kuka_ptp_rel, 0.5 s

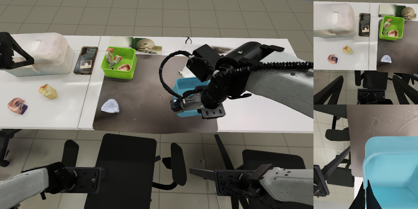R joints 35 93 71 -69 0 -62, 229 -147 107, 0 -1 -100, 99 13 0, 2. L joints 14 77 97 -84 7 10, 271 357 301, 45 -1 -89, 3 -100 2, 94. Camera 59 8 546, 40 0 -92, 2 -100 1

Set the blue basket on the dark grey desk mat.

R: PTP_REL {A1 13.33, A2 16.83, A3 19.31, A4 -1.84, A5 0.08, A6 0.51}
R: GRIP(0.0)
